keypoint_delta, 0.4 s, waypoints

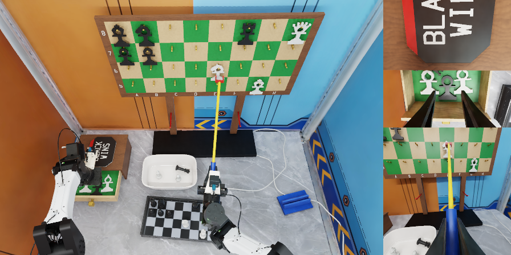R 69 868 413, 9 -10 99, 100 1 -9, 18. L -410 1008 440, -2 96 27, 100 2 -1, 46. Camera 1129, -1 82 57, 100 1 0

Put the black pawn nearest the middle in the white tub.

R500506503517504499481502502 L527458432514487528503489536
